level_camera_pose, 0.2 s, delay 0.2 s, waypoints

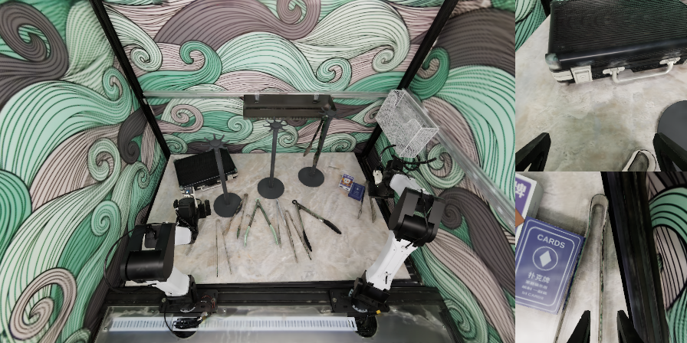R 556 829 560, 15 93 35, 98 -9 -18, 24. L -284 823 506, -16 51 85, 98 1 18, 94. Camera 887, 0 76 65, 100 0 0
R639707390515593535598491482024 L429706377484551585598501518094

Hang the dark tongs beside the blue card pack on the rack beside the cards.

R640712393514593535598493479024
